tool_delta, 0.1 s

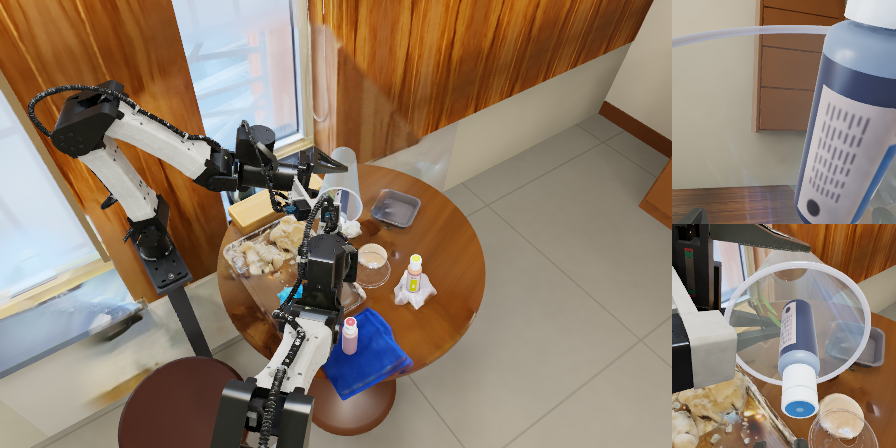R -13 733 588, 5 32 95, 100 2 -6, 13. L 1 739 733, 98 21 1, -21 96 -16, 76. Camera 944, 0 76 65, 100 0 0

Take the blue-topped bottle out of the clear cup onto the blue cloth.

R508501502499501500499 L500500500500500500490
